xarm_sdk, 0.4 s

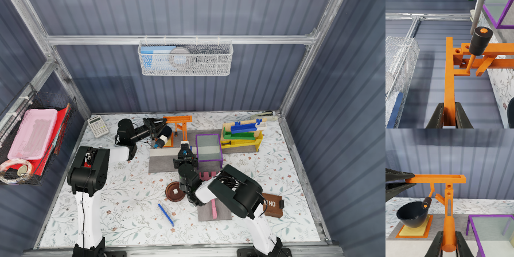R 412 -14 148, 100 3 -1, 3 -100 0, 13. L 535 83 180, 54 -84 1, 1 0 -100, 12. Camera -113 -45 925, 63 0 -78, -2 -100 -1
right.set_servo_cartesian([411.7, -14.3, 147.9, 167.6, -89.5, 14.1])
right.set_gripper_position(128)
left.set_servo_cartesian([534.8, 83.1, 179.9, -89.6, 0.2, -147.3])
left.set_gripper_position(114)

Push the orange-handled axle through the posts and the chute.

right.set_servo_cartesian([411.7, -14.2, 148.1, 167.7, -89.5, 14.0])
right.set_gripper_position(0)
left.set_servo_cartesian([534.2, 84.0, 185.2, -89.8, 0.0, -147.3])
left.set_gripper_position(0)
